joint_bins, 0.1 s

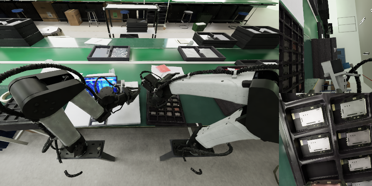R joints 44 87 53 -47 10 58, 220 -108 56, 23 -2 -97, -25 -97 -4, 28. L joints -38 101 18 82 20 -84, 275 -6 132, 54 -84 -3, -6 -7 100, 22. Camera -77 -1 558, 62 -2 -79, -2 -100 1

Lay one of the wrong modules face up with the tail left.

129 129 127 129 128 129 65 128 127 128 127 128 129 62
